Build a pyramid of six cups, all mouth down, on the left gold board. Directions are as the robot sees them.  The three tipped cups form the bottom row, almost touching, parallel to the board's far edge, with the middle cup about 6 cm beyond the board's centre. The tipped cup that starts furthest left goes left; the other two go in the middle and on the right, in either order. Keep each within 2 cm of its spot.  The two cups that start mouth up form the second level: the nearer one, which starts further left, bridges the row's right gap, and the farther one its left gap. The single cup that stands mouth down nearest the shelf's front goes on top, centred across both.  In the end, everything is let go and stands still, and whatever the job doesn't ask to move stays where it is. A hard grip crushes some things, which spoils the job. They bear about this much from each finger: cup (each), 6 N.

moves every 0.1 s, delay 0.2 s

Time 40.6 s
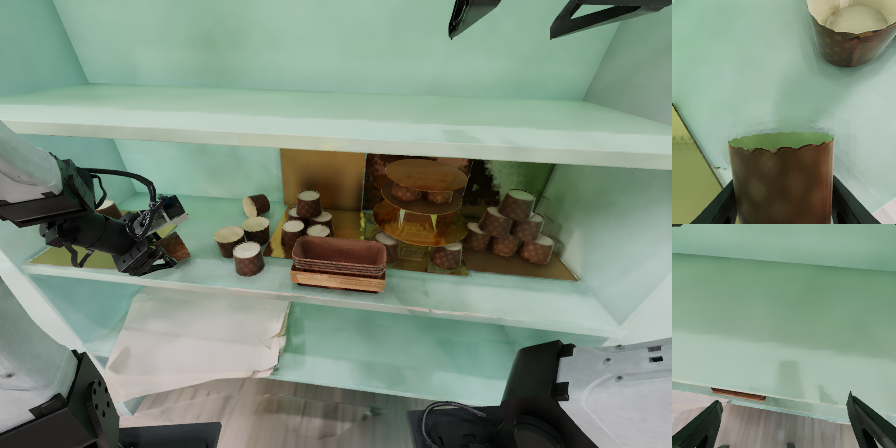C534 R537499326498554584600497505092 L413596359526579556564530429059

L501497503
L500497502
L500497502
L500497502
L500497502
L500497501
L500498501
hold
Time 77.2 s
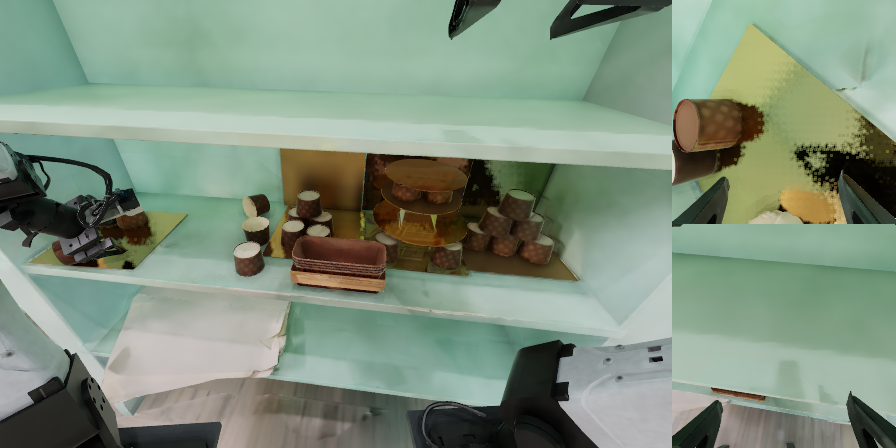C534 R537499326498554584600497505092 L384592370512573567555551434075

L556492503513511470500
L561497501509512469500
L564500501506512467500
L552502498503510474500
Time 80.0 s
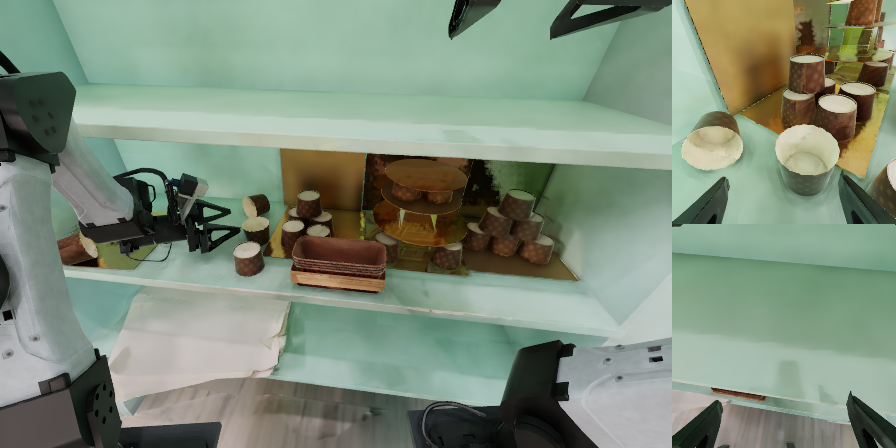C534 R537499326498554584600497505092 L443587378585516550550504413075

L508500490499503496500
L508500490499503496500
L507501490498503497500
L505501493498502498500
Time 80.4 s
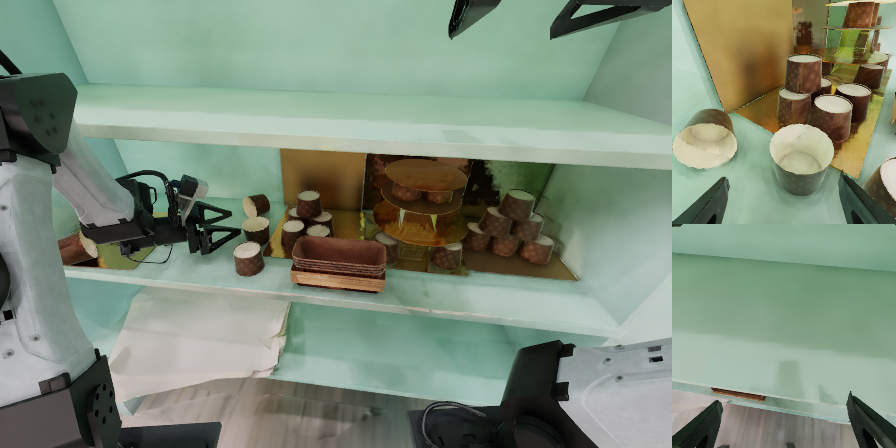C534 R537499326498554584600497505092 L444588377586515549549503413075

L502500496
hold
hold
hold
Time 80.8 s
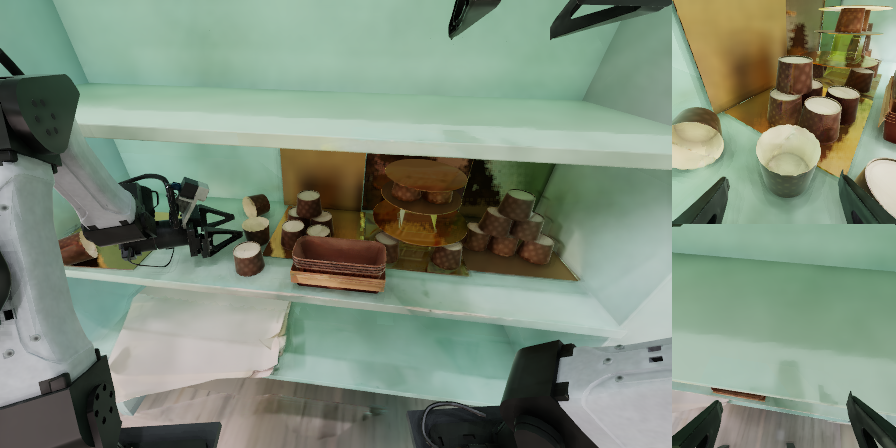C534 R537499326498554584600497505092 L445588375587514547547499412075

hold
hold
L507503504499500502500
L513507507498499503500
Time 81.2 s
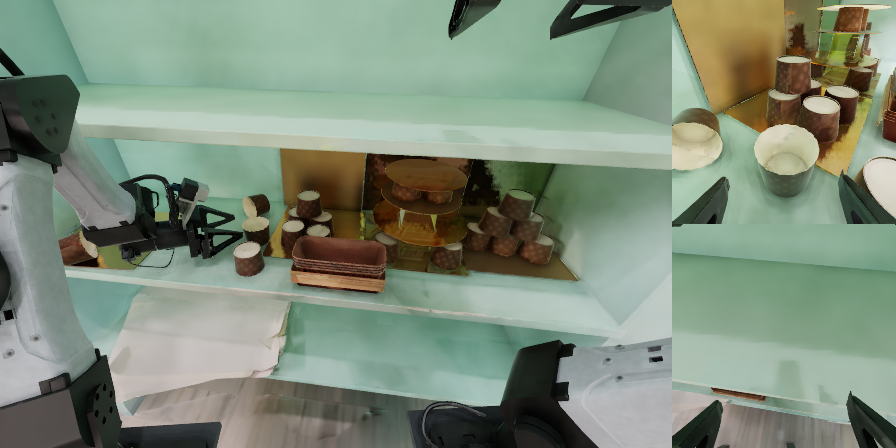C534 R537499326498554584600497505092 L445588375587514547547500412075

L513509507497499503500
L511512506493497502500
L507513507492497502500
L507513507492497502500
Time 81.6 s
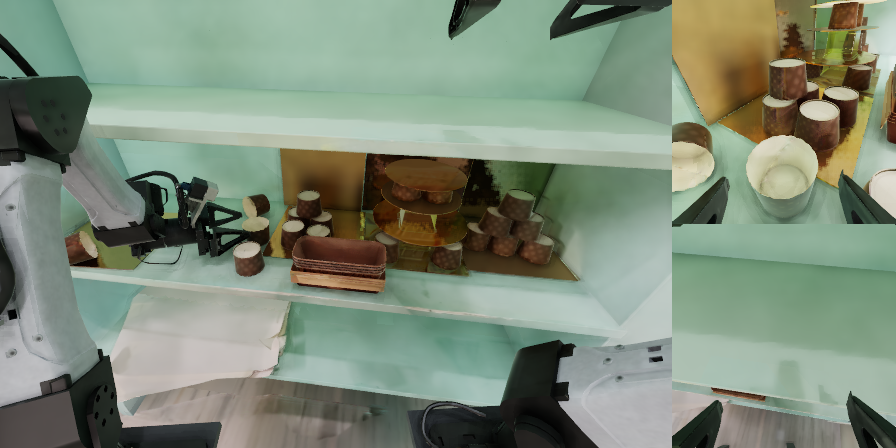C534 R537499326498554584600497505092 L450588376588515545545506411075

L506513507493497502500
L503512507494496502500
L502511508495496502495
L503511508495496501495
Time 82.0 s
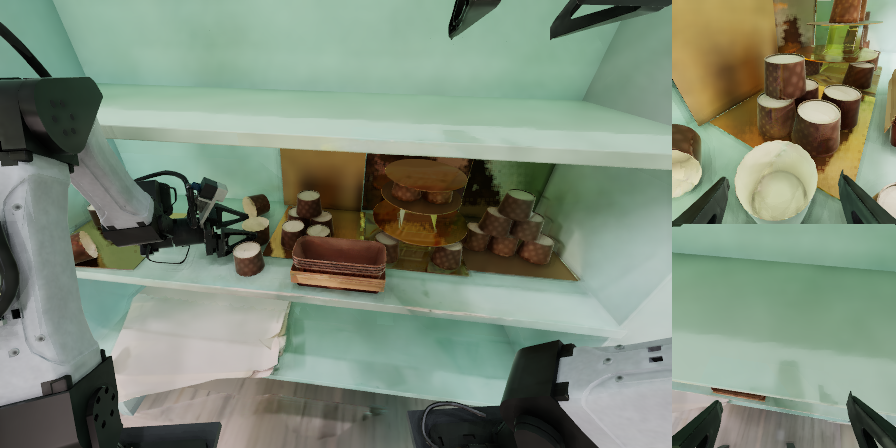C534 R537499326498554584600497505092 L453589377588517544544504410075

L505512507494497501500
L504512505493497500500
L500511504494497500495
L498509504495496500495
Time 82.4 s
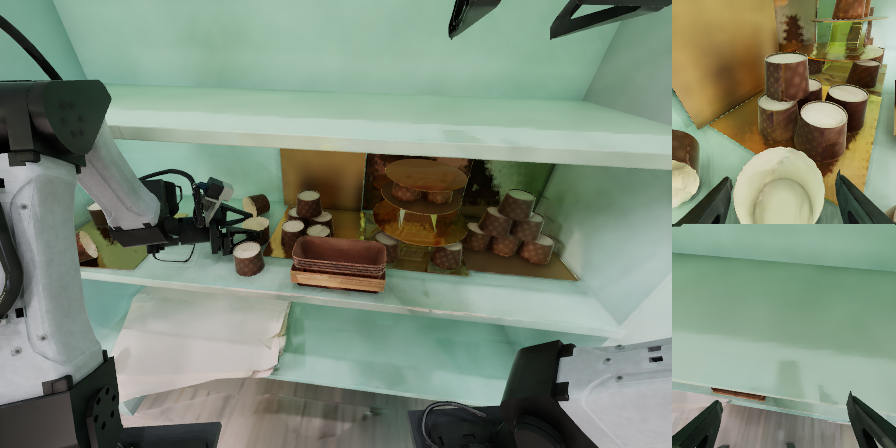C534 R537499326498554584600497505092 L455590378588518544544505410071

L497508504495496501500
L497509503494497501500
L497509503495497501500
L498505504498498501500
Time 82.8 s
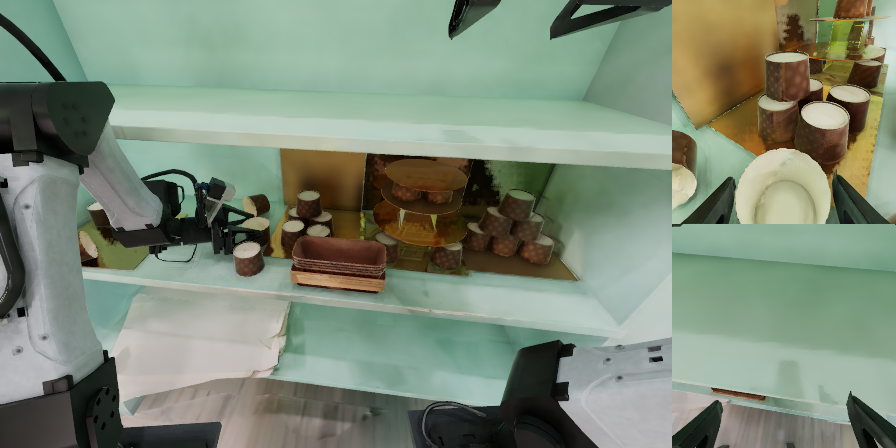C534 R537499326498554584600497505092 L455591378587519545545502411066

L498502504
L498500503
L499499503
L499498503
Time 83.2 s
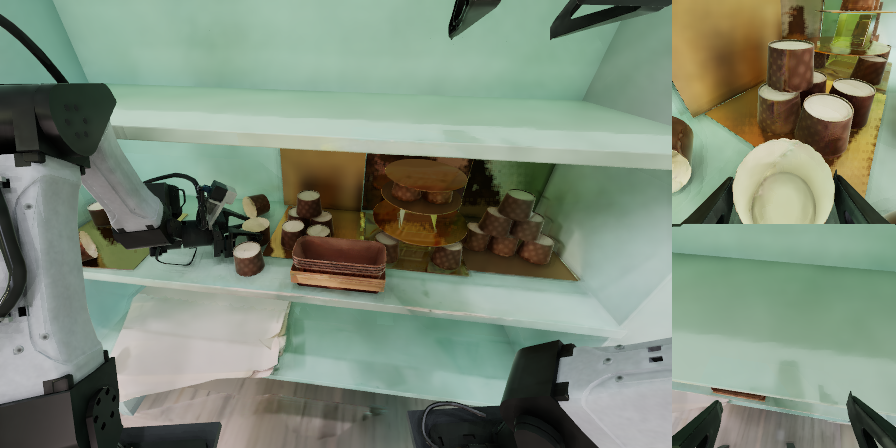C534 R537499326498554584600497505092 L455593378586521546547500412066

L499498503
L499498502
hold
hold
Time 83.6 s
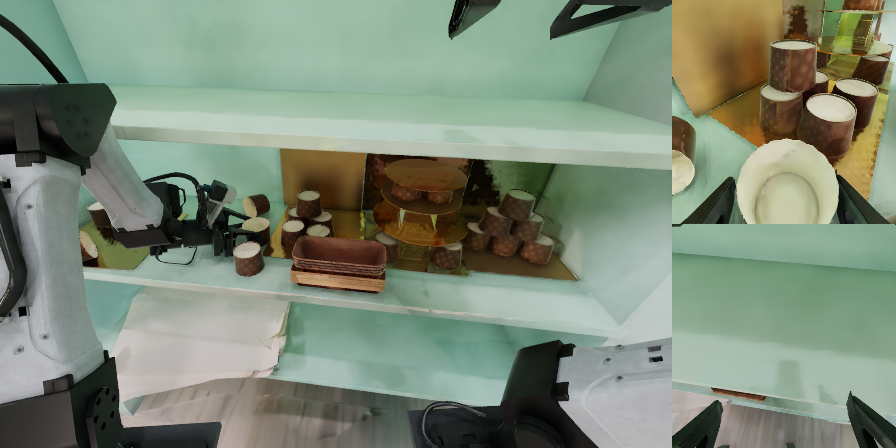C534 R537499326498554584600497505092 L455593379586521546547501412066

hold
L500500500500500500494
L500500499500500500494
hold
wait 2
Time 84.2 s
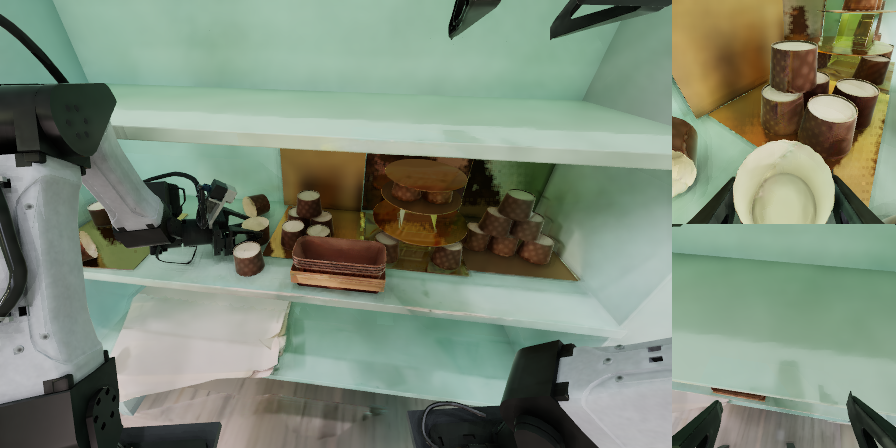C534 R537499326498554584600497505092 L455592379586521546547501412061

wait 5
L501492498502500500500
L501485497504500501500
L501475496508500502500
L501464495513500503500
L496461497516496508500
L491465497516492511500
L486475497514488515500
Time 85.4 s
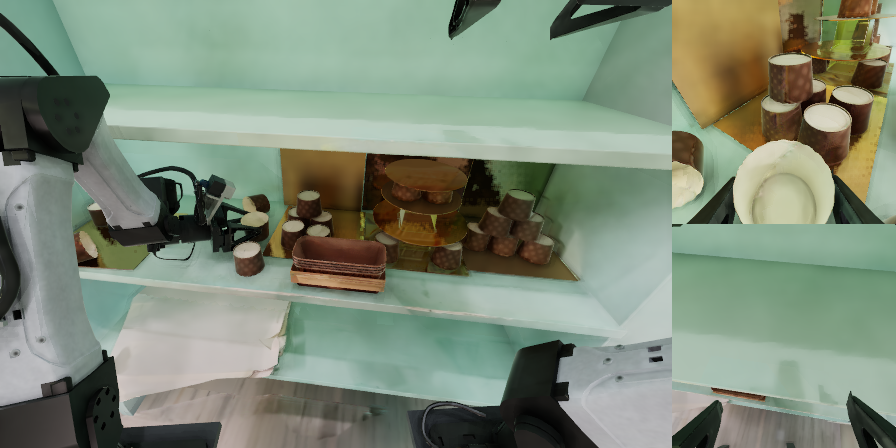C534 R537499326498554584600497505092 L455586378586519548547510412061

L482484497513485518500
L478491497511482521500
L475496496509481523500
L474499495508481524500
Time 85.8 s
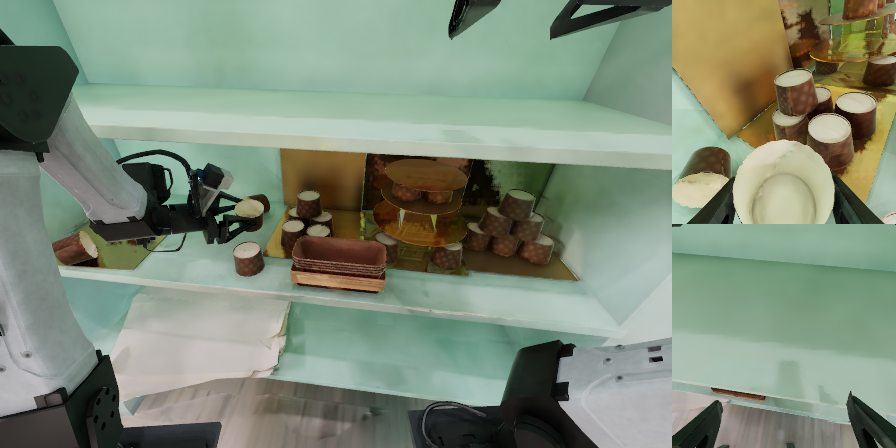C534 R537499326498554584600497505092 L452580376577525559553526420061

L473501494507481525500
L473502492506481526500
L474503491504482526500
L475502490503483527500
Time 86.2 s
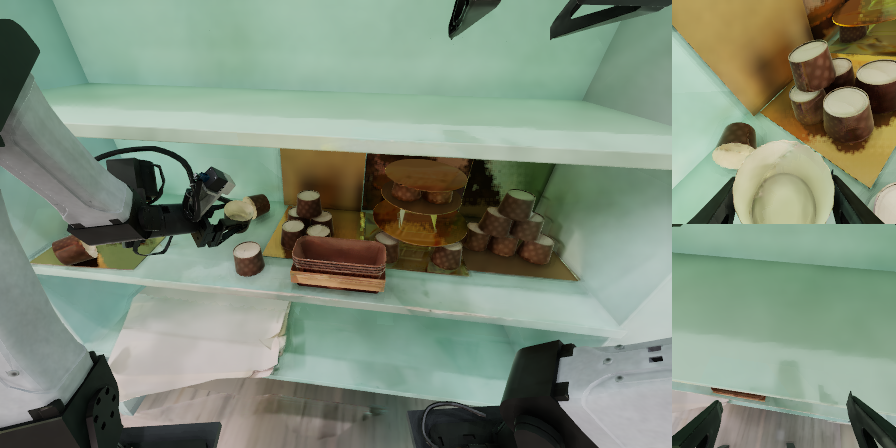C534 R537499326498554584600497505092 L446581374559536572558543431061

L475503489502483527500
L478503488502484527500
L479503487501484527500
L481503486499485527500
